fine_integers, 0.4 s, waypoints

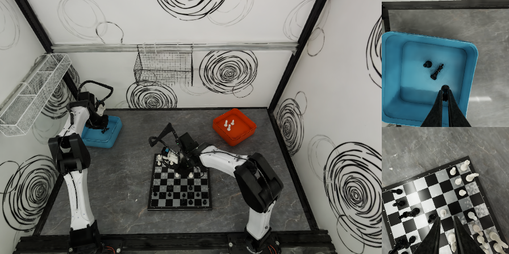R 299 -7 78, 18 46 -87, 93 -37 -1, 23. L 559 396 80, 35 0 -94, -2 -100 0, 10. Camera -135 -55 896, 64 -2 -77, -2 -100 0
29942,-718,7800,-23055,-15592,-6034,2280,55857,39556,7996,30905,-297,5624,999

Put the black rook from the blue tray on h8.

33991,-5449,11271,-23935,-14317,-6613,2326,51266,36630,13437,30916,-302,5435,564
